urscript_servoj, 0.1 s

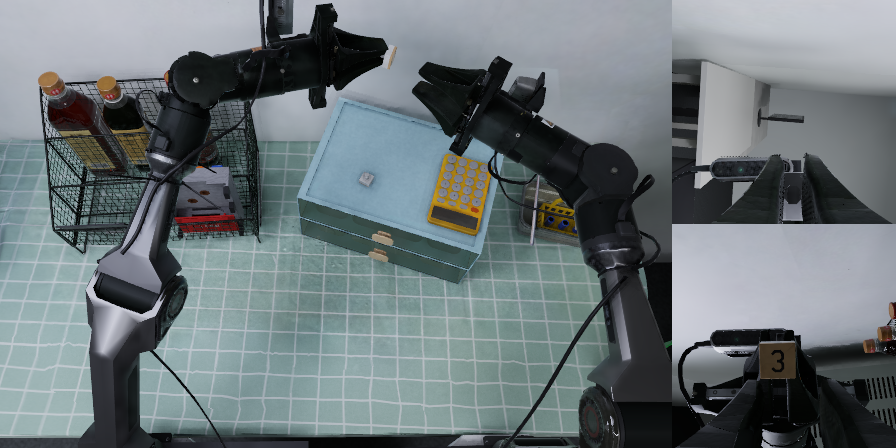R joints -1 88 -84 92 53 5, 418 -117 458, 58 81 2, -9 9 -99, 24. L joints -20 125 -147 -66 58 -38, 456 -53 467, 32 -94 -10, 7 -9 99, 6. Camera -1 1 937, 43 -1 -90, 0 -100 1
servoj([-0.0245, 1.5316, -1.4668, 1.6007, 0.9215, 0.0897]) # right
rq_move(194) # right
servoj([-0.3554, 2.1818, -2.5736, -1.1502, 1.0171, -0.6647]) # left
rq_move(239) # left

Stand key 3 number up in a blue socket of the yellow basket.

servoj([-0.0157, 1.5149, -1.4594, 1.6173, 0.9014, 0.0832]) # right
rq_move(195) # right
rq_move(250) # left
